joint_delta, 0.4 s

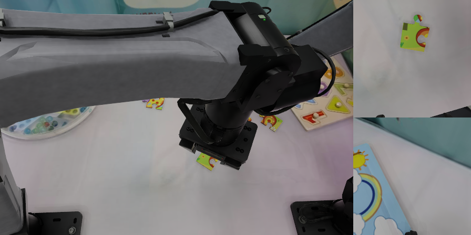R joints 26 115 53 26 -1 -2, 442 -87 19, 71 37 -60, 46 -89 0, 0. L joints -73 109 97 -78 0 -47, 104 -35 125, 0 1 -100, -45 -89 -1, 50. Camera -61 44 533, 50 -5 -86, -5 -100 3

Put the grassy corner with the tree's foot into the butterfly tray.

R502503500488508502500 L525536413636504613501
